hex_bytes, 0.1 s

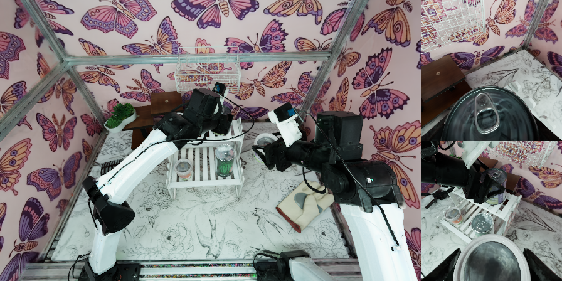R 148 402 324, -52 50 69, 80 1 60, 70. L 33 458 493, 43 49 75, 87 0 -50, 74. Camera 802, -1 77 64, 100 1 0

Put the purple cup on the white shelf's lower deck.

8008008008008008004C77F38008078008008003B9
